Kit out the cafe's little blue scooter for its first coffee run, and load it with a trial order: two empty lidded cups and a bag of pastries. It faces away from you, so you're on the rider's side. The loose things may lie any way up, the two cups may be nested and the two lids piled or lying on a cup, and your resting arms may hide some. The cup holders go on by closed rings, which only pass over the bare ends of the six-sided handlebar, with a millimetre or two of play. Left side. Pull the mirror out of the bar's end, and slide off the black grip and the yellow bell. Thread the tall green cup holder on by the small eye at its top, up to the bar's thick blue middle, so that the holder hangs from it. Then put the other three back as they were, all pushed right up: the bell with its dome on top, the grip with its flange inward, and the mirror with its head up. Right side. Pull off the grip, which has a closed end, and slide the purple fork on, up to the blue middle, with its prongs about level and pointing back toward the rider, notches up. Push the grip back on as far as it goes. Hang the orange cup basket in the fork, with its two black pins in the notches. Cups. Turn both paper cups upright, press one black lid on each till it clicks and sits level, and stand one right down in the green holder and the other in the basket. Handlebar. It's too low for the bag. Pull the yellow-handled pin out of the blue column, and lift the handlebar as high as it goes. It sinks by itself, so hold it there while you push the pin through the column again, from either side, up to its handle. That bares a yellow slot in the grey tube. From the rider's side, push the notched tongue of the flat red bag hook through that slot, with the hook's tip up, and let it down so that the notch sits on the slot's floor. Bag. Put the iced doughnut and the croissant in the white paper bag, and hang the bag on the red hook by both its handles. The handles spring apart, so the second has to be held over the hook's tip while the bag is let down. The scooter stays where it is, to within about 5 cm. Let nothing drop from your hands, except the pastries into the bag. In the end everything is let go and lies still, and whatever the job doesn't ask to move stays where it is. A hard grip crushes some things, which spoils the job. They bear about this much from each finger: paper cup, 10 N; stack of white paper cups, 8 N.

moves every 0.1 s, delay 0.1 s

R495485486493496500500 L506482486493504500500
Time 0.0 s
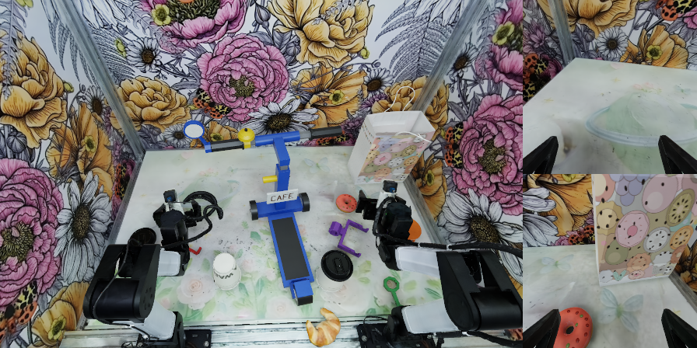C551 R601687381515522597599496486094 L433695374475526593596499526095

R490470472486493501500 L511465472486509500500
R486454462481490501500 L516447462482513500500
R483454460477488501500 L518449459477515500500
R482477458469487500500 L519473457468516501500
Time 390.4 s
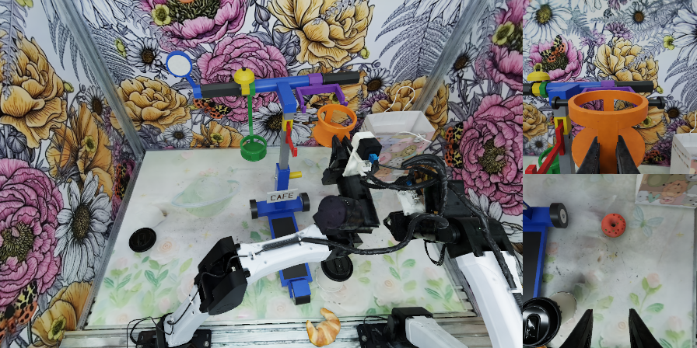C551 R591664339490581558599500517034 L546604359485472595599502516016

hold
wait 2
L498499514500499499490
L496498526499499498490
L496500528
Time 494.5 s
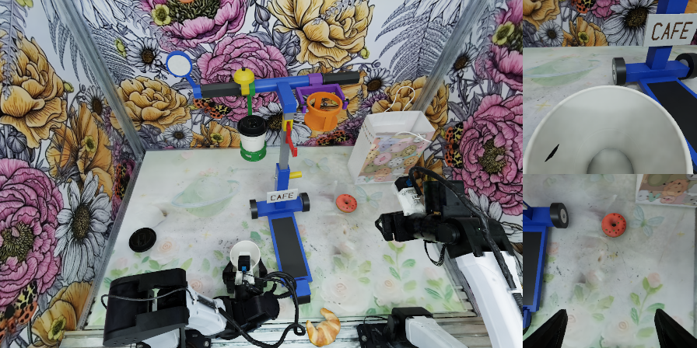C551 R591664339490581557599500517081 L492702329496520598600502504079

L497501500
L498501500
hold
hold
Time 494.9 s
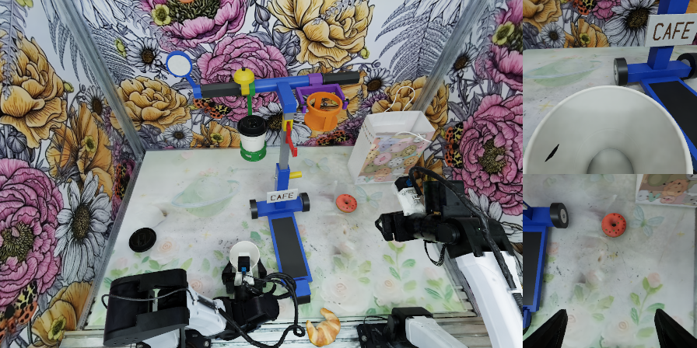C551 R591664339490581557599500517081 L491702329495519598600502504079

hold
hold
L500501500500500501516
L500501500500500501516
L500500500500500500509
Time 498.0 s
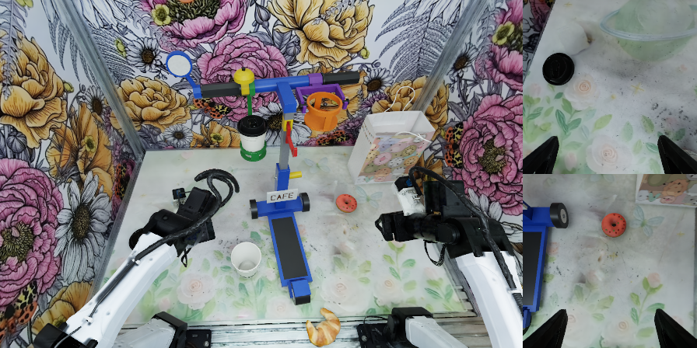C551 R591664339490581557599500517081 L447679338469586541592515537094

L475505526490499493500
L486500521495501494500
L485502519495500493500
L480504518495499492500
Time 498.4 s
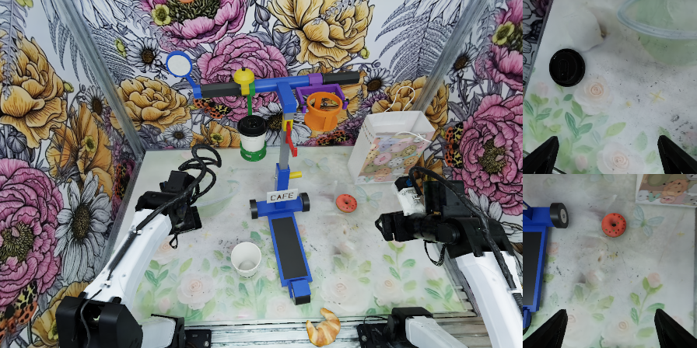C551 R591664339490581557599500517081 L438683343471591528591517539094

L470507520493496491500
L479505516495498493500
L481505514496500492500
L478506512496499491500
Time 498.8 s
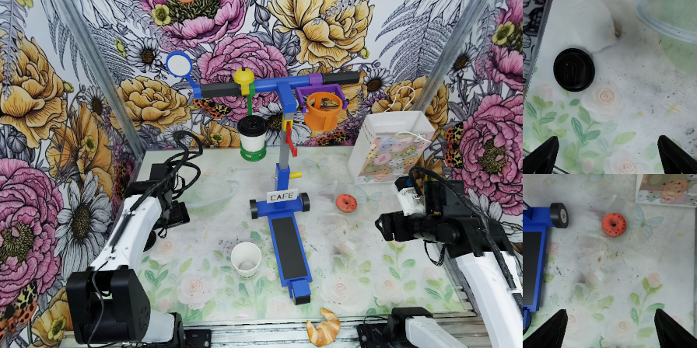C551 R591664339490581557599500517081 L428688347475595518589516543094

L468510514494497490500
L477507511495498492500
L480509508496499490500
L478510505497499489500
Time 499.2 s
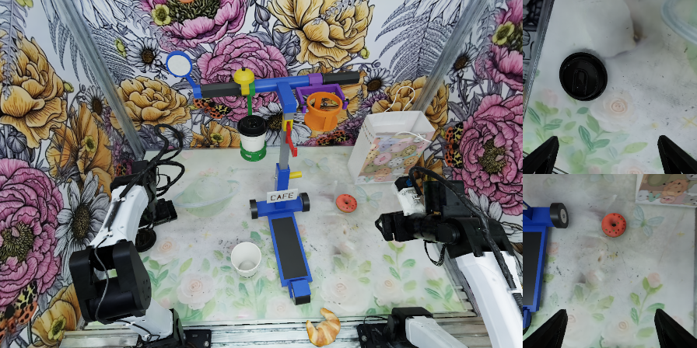C551 R591664339490581557599500517081 L418693349481598509588513546094

L471512505497497488500
L477510505497498490500
L484507505498499491500
L488504506499500492500
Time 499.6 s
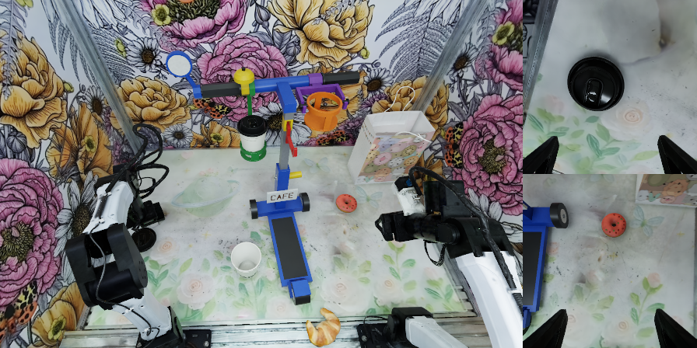C551 R591664339490581557599500517081 L409698349489599503586508550094

L487504505499499492500
L486504504499498493500
L490503503499499493500
L493500503500499494500
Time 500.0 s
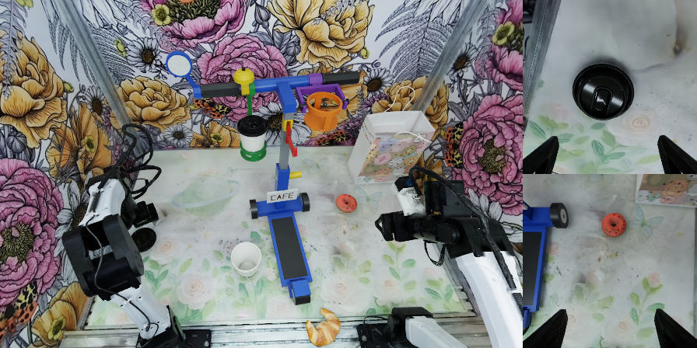C551 R591664339490581557599500517081 L404701349494600499586506551094

L494499503501499495500
L495499503501499495500
L494500504500499495500
L494501504500499495500
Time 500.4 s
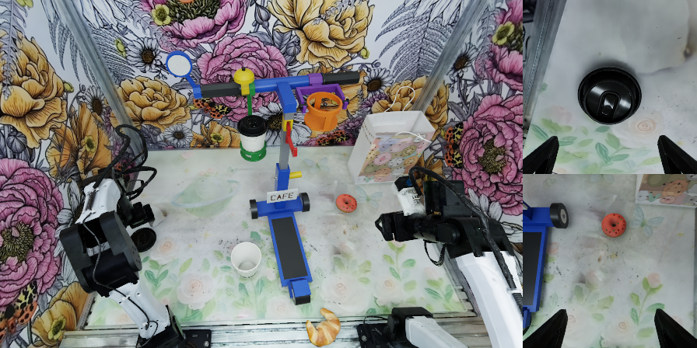C551 R591664339490581558599500517081 L402702349496600498585504552094

L496499504500499496500
L499497502501499496500
L501495503502499497500
L501495503502499497500
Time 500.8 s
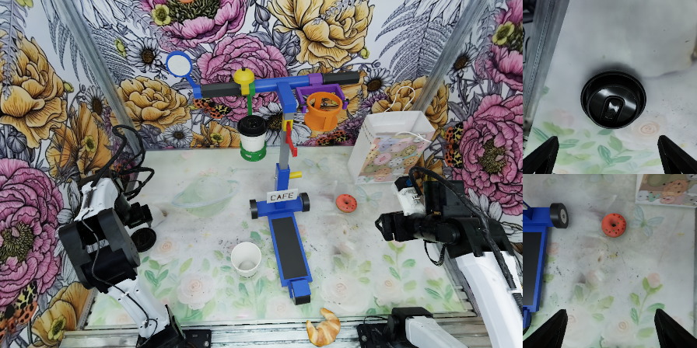C551 R591664339490581558599500517081 L400703349497600497585504552094

L501495503502499497500
L501495503502499497500
L500496503
L501498502
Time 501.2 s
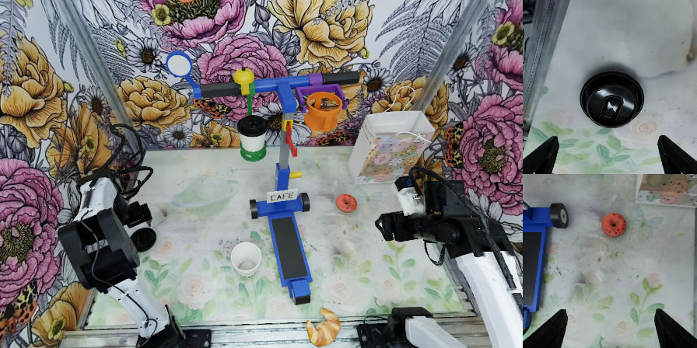C551 R591664339490581558599500517081 L400702349499600499585502553094

hold
hold
hold
hold
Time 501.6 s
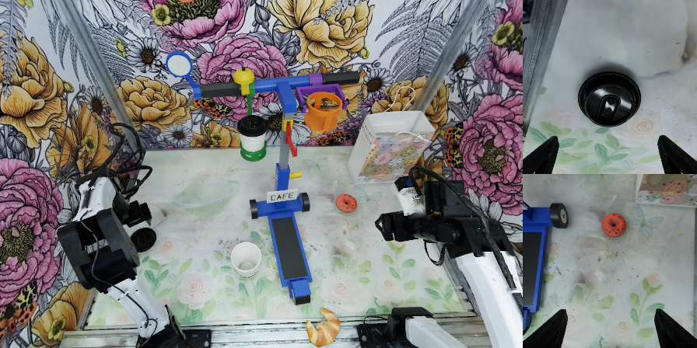C551 R591664339490581558599500517081 L401702349500600499585500553094

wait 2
L500512499
L501521498
L502527497500500501500
L502528497
L500524501
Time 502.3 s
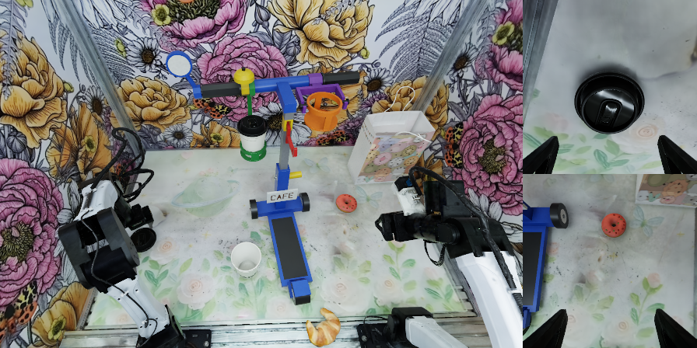C551 R591664339490581558599500517081 L402707348501600498585500553094

L500520503
L500518502
L501516501
L502514500
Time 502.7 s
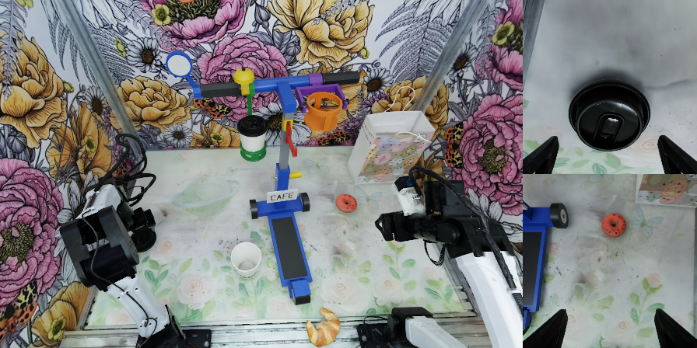C551 R591664339490581558599500517081 L401712349500600499585500553094

L502514499
L502514498
L502514498
L502512498
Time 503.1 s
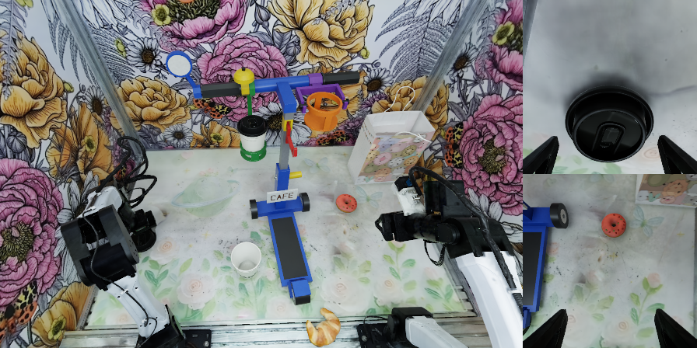C551 R591664339490581558599500517081 L401714349500600500585500553094

L503509498
L503507498
L503506497
L503506497
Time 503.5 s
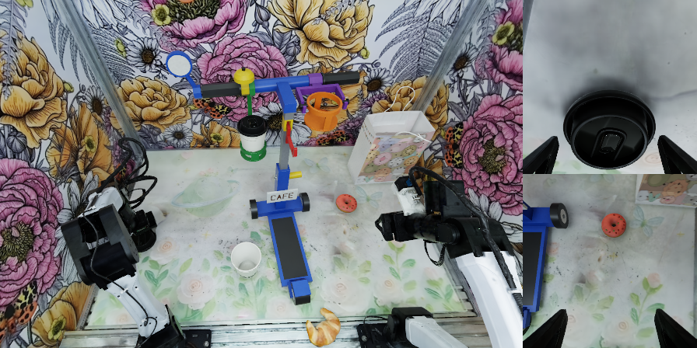C551 R591664339490581558599500517081 L401715350500600500585500553094

L503506497
L503505497
L501503499
hold
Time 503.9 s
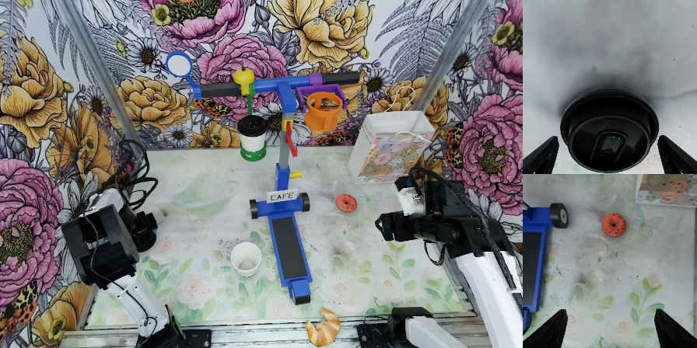C551 R591664339490581558599500517081 L401716349500600499585500553094

hold
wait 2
L500500499500500501495
L500500499500500501495
L500500499500500501492
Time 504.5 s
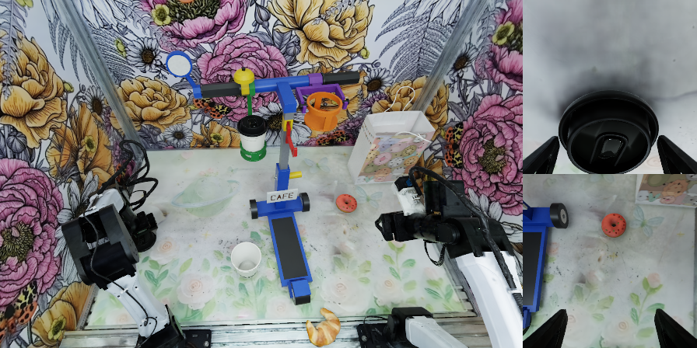C551 R591664339490581558599500517081 L401716349500600500585500553090

L500500499500500501492
L500500499500500500492
L501499500500500500492
L500498501500500500492
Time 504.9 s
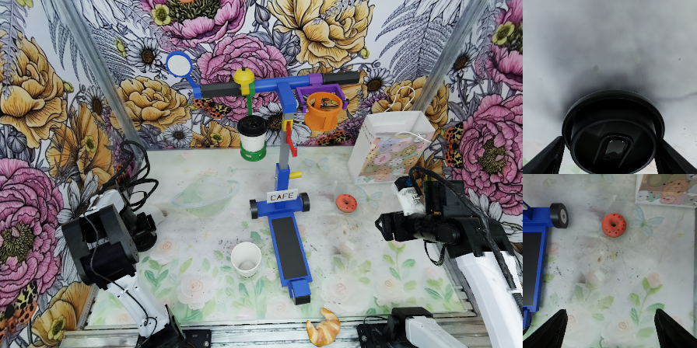C551 R591664339490581558599500517081 L401717348499600499585501553082

L500498501500500500495
L500498501500500500495
L500490501500500500506
L500482501
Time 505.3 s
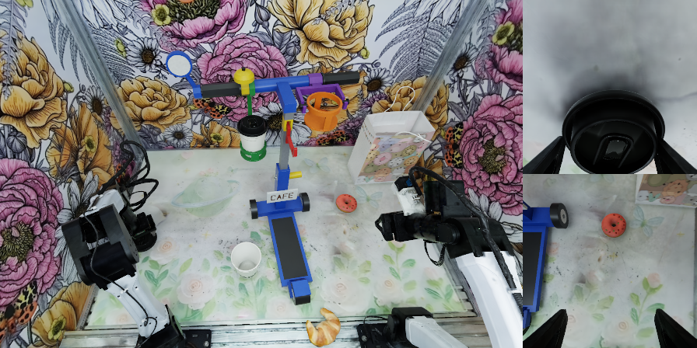C551 R591664339490581558599500517081 L401717348500600499585501553082

L500471501
L499462503
L499468502
L500476500
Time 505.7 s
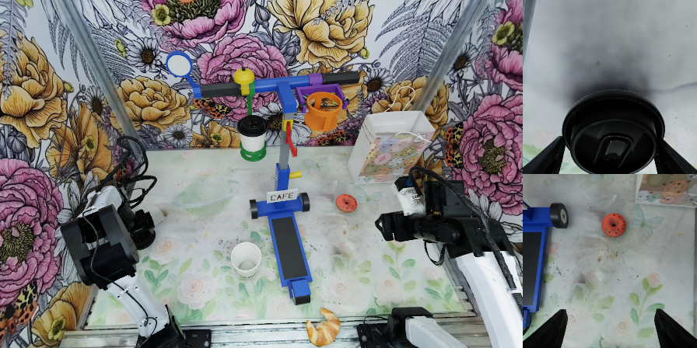C551 R591664339490581558599500517081 L401711349500600498585501553082

L501485499
L501489500
L500489502
L499489503
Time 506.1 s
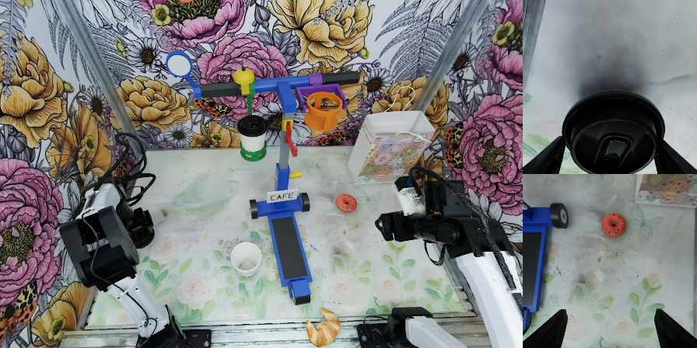C551 R591664339490581558599500517081 L401710348501600497585501553082

L499490503503500501500
L499492503
L500495502
hold
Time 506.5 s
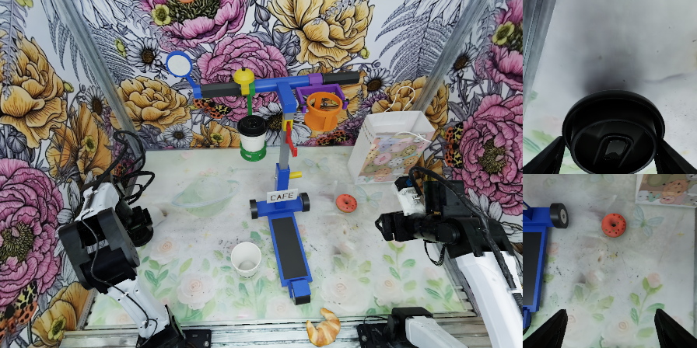C551 R591664339490581558599500517081 L401707349499600499585501553082

hold
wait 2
L514497495498500499500
L527492490496500498500
L539487485494500497500
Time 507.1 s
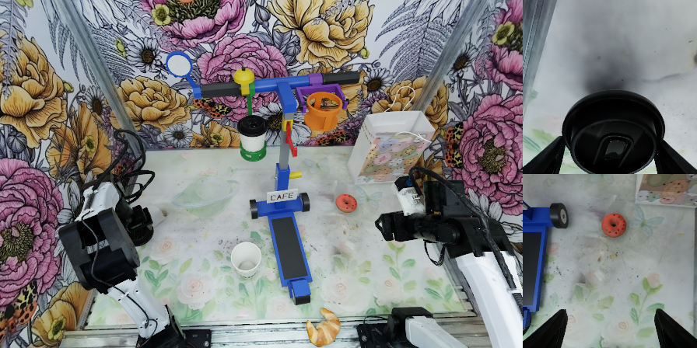C551 R591664339490581558599500517081 L404706349499600499585501553082

L531491484494499497500
L531494480492498497500
L533496478491497496500
L540493475491497496500
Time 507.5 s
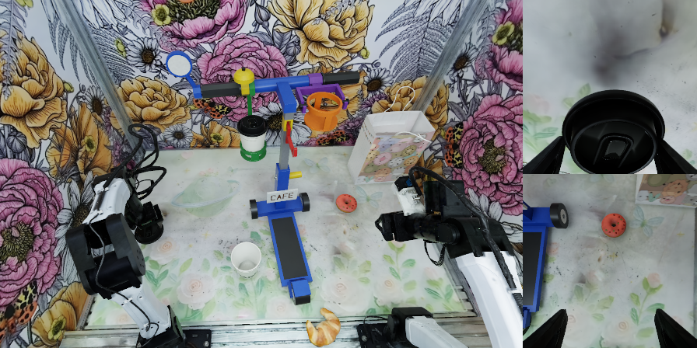C551 R591664339490581558599500517081 L414701347501600496585502552082

L531495479493498497500
L530493478493498498500
L532493477493497498500
L538492474492497498500
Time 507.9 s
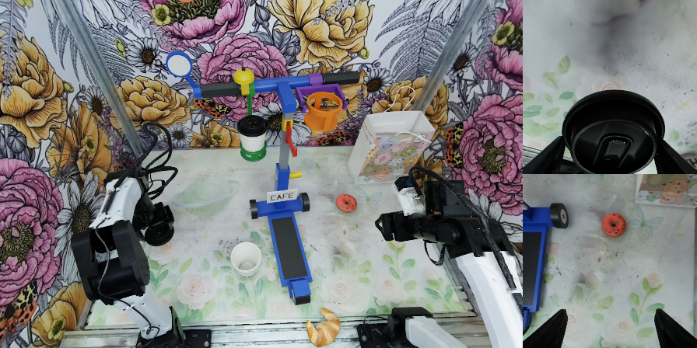C551 R591664339490581558599500517081 L424697344502600492586502552082

L530494478493498498500
L529494478494497499500
L531494477494497500500
L536492474494497500500
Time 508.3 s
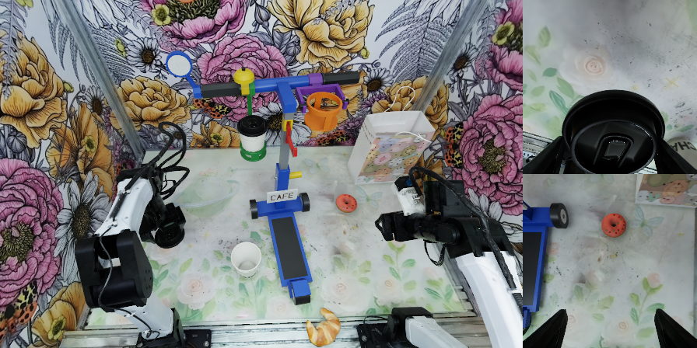C551 R591664339490581558599500517081 L434693340502600491586503551082

L527494478495498500500
L525495477495496500500
L528496476495496500500
L535494473495497501500
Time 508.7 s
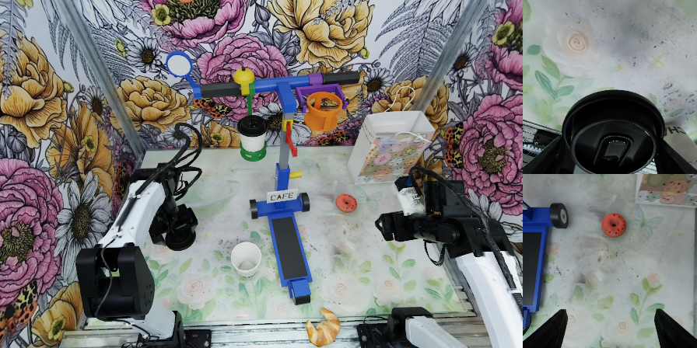C551 R591664339490581558599500517081 L444688336501600491586504551082

L526496478495497501500
L524496477496496501500
L526497477496496502500
L534494474498497502500
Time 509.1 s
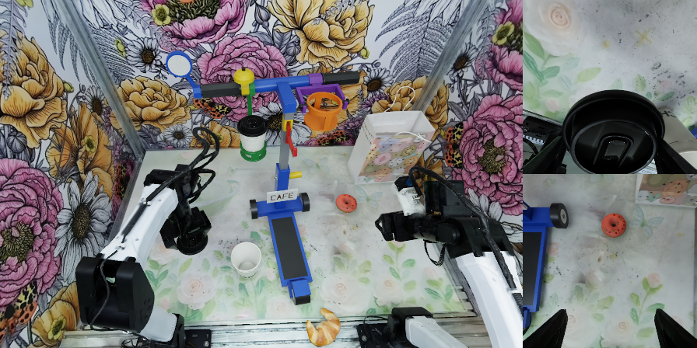C551 R591664339490581558599500517081 L455685332501600491587504550082

L524497479497497502500
L522498479498495502500
L524498479498494502500
L533496477500496502500
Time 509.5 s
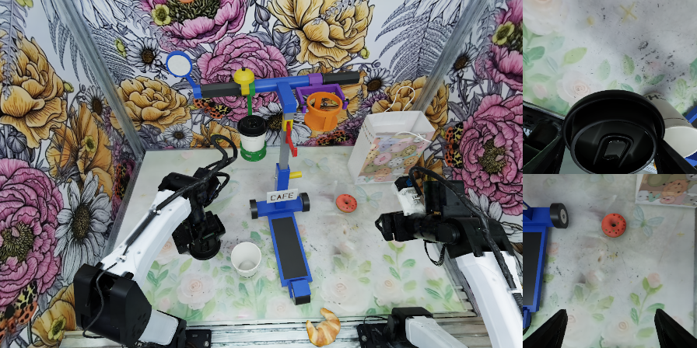C551 R591664339490581558599500517081 L466682327500600493587503549082

L523498482499496502500
L522498484500494502500
L525498484501494503500
L534496481503496503500
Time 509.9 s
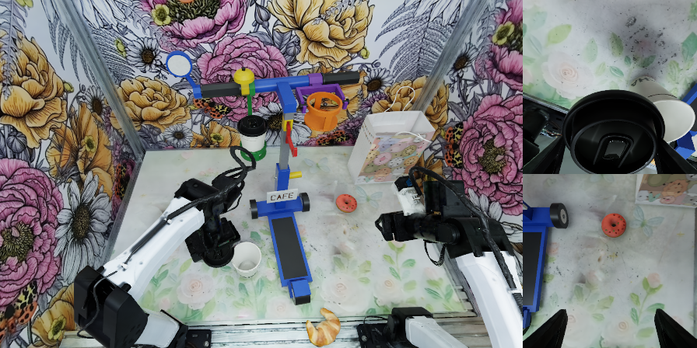C551 R591664339490581558599500517081 L476681321500600494587503549082

L523497487502496503500
L521500490503494503500
L523503489503493504500
L530504486503495504500
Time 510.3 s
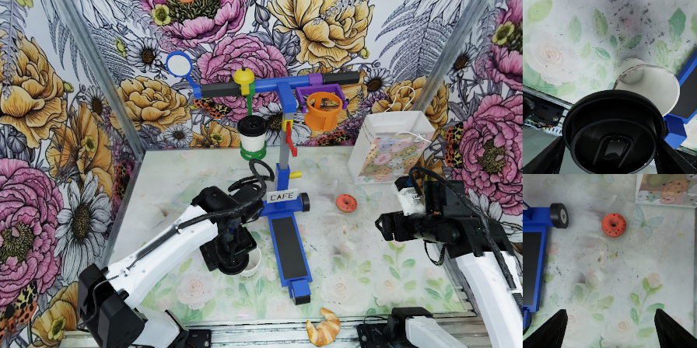C551 R591664339490581558599500517081 L486679315500600498587501549082

L524504491503495504500
L520506496503494504500
L516508497503494504500
L516508498503495504500
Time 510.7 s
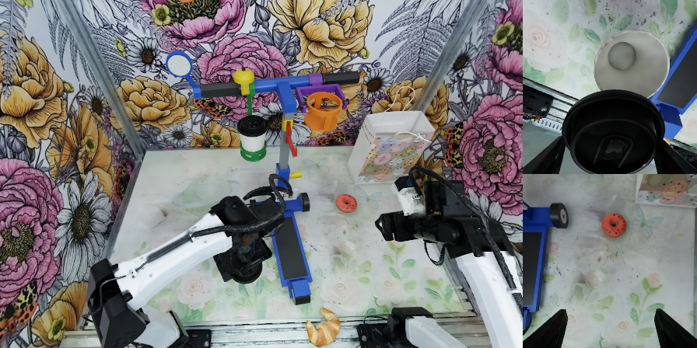C551 R591664339490581558599500517081 L494679311499600500586501551082

L515508498503496504500
L513507500503496504500
L510507501502497504500
L508507501502497504500
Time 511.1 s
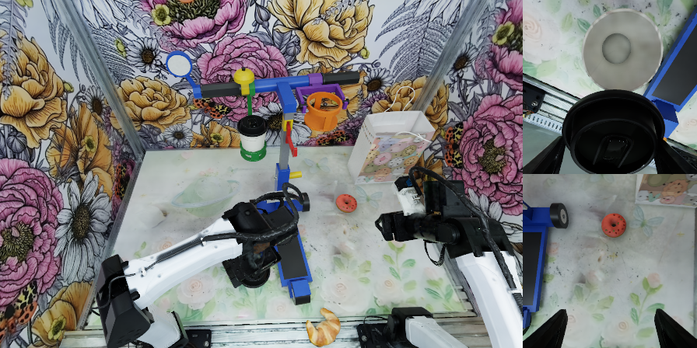C551 R591664339490581558599500517081 L499680308498600502585501552082

L507507502502498503500
L508507501502498503500
L508507501502499503500
L506507502502499504500
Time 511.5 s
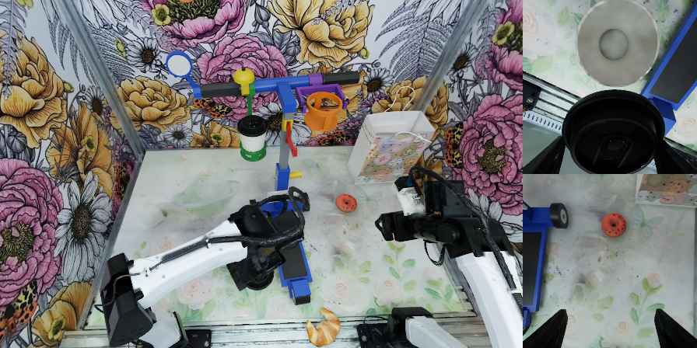C551 R591664339490581558599500517081 L501680307497600503585501553082

L503507504501499504500
L501507505501499504500
L499506505501499503500
L499506504501499503500
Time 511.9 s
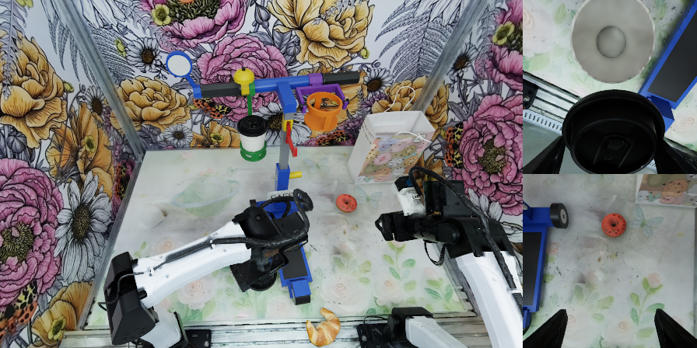C551 R591664339490581558599500517081 L502680307497600503585501553082

L499506504501499503500
L499506504501499503500
L499505503
L499503502
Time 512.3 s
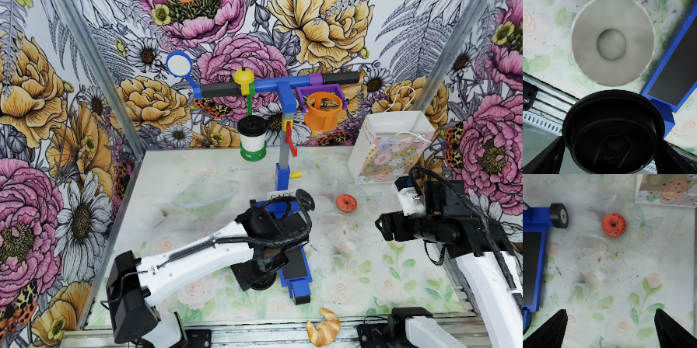C551 R591664339490581558599500517081 L502681308495600504584502554082

L499502500
L499502499
L499502499
L498502499
L498502499
L498501499
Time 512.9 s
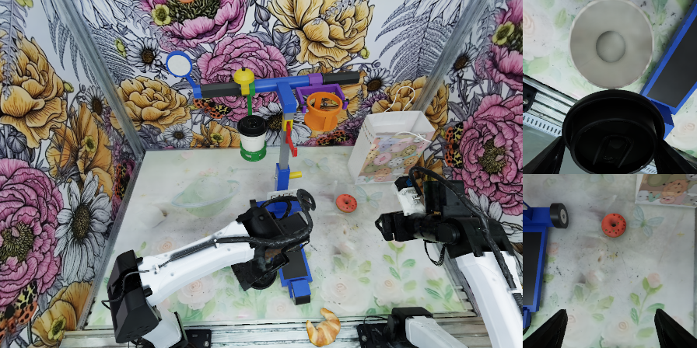C551 R591664339490581558599500517081 L502682308495600504584502554082

hold
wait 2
L492501512
L485502524
L485501525
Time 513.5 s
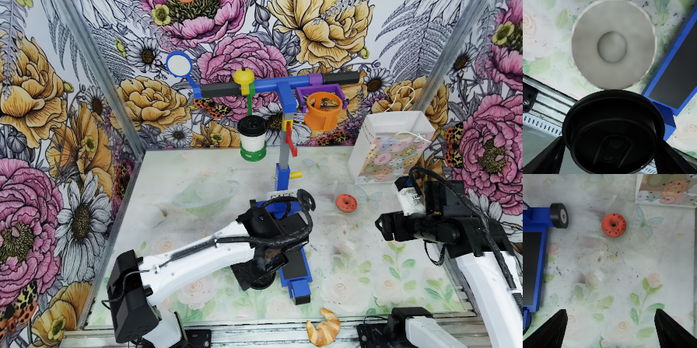C551 R591664339490581558599500517081 L500682311494600504583503555082

L486501524501503499500
L489500521502504499500
L489500521502504499500
L490499520502503499500
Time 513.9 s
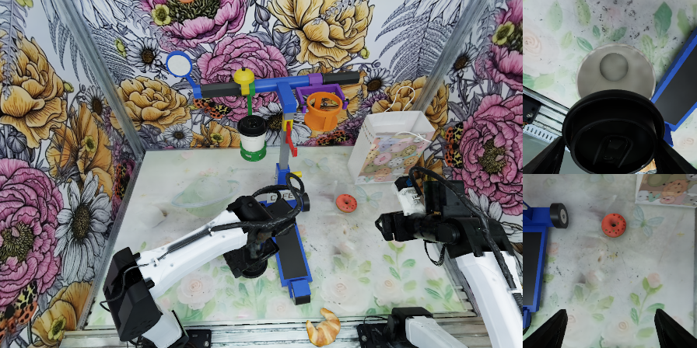C551 R591664339490581558599500517081 L496683318494600504583503556082

L494499514502503499500
L496502510502503499500
L498505508501503499500
L497506508
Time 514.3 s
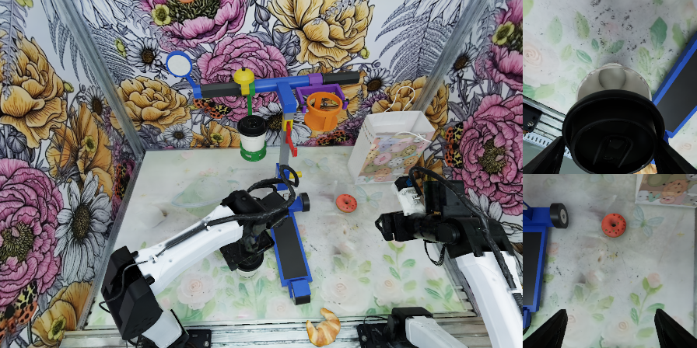C551 R591664339490581558599500517081 L494684321494600504584503555082

L498506508
L499506507
L499507507
L500504506
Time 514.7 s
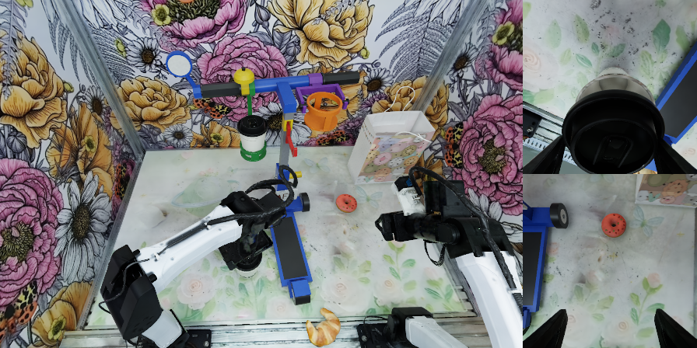C551 R591664339490581558599500517081 L493687322494600504584503554082

L500501505
L501499504
L500499504
L500499504
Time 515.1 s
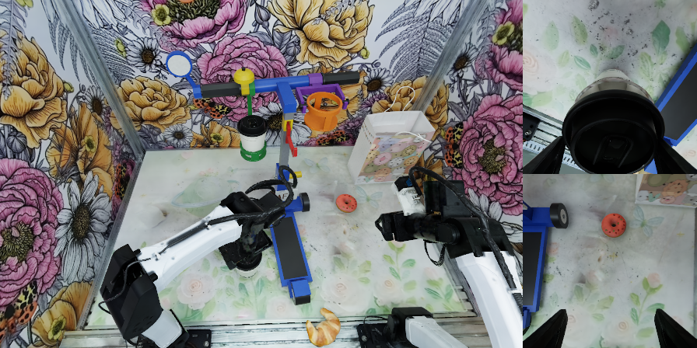C551 R591664339490581558599500517081 L493687322494600505584502554082

L500499503
L500499502
hold
hold
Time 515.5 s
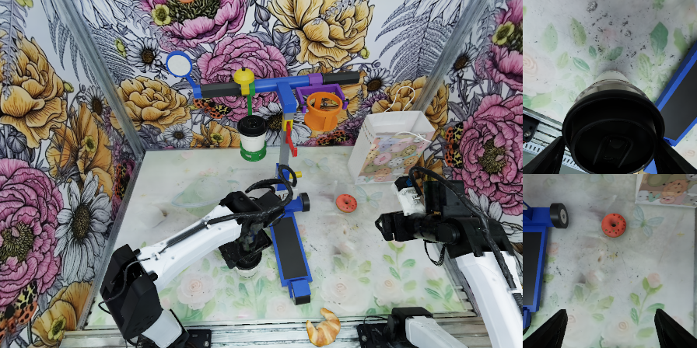C551 R591664339490581558599500517081 L493687323495600505584502553082

L500506501
L500512501
L500512500
L500511500500500500500
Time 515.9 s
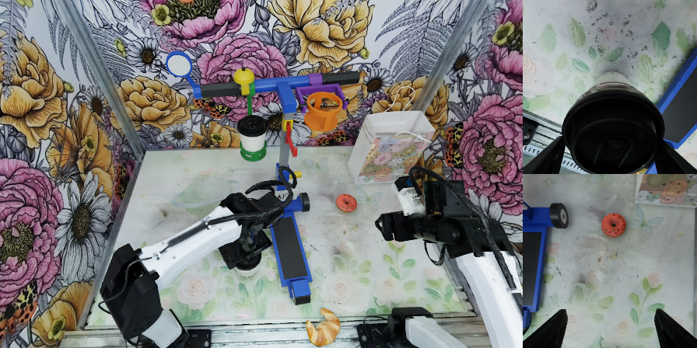C551 R591664339490581558599500517081 L492690323494600504585503553082

L501509500500500500500
L500510498499500501500
L500508498
L499509497
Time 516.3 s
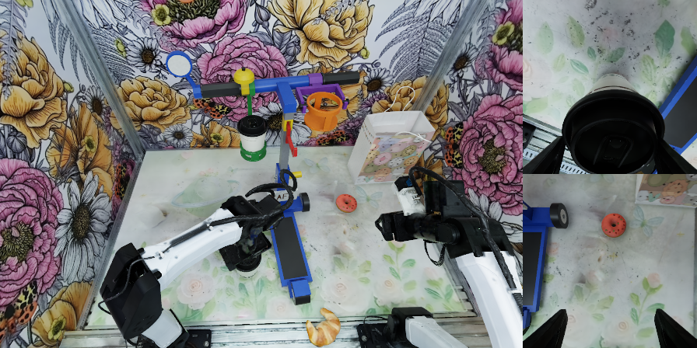C551 R591664339490581558599500517081 L492692323494600505585502553082

L498511496497500502500
L498513495497500503500
L496514494496500504500
L496514494496500504500
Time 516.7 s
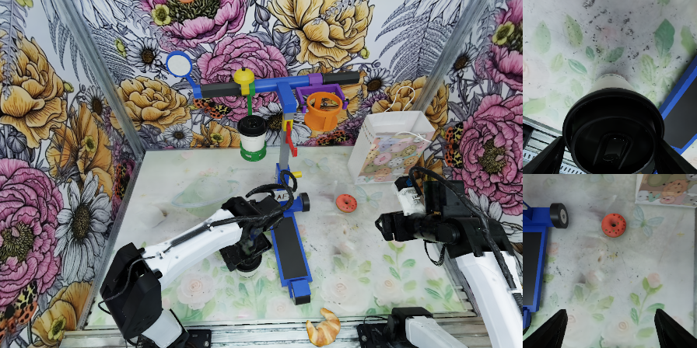C551 R591664339490581558599500517081 L493693323495600505585502553082

L496514494496500504500
L496514494496500504500
L496514494496500504500
L496514494496500504500
L496514494496500504500
L496514494496500504500
L496514494496500504500
R486503496501498501500 L497509496497500503500
R472507491502495502500 L498505497498500501500
R460511487502494503500 L500501499500500500500
R470510490502497503500 L500501499
R473510492502500504500 L500501499500500500514
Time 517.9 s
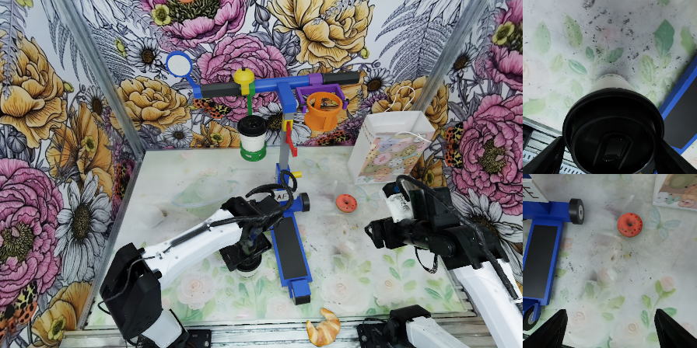C551 R580666334482580557596501528081 L493693323495600505585502553082

R472511492504500505500 L500501499500500500513
R464513489505498505500 L500501499500500500509
R473509492505500505500
R474507495506501506500 L500488498
